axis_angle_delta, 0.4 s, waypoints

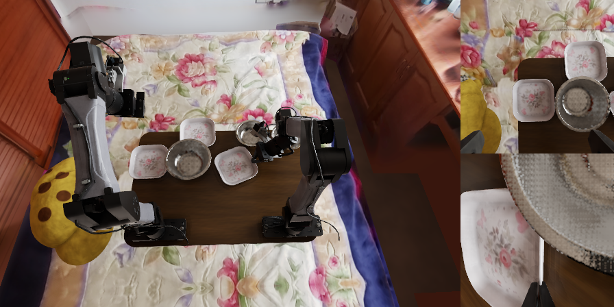R 252 -120 27, -4 58 -82, 33 -76 -56, 2. L 272 270 319, 48 -1 -88, -2 -100 0, 92. Camera -195 -5 890, 48 -2 -87, -3 -100 1

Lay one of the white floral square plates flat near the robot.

right position: -9.0 0.6 2.5; rotation: 0.07 0.02 -1.00 12.6; gripper: 0.0
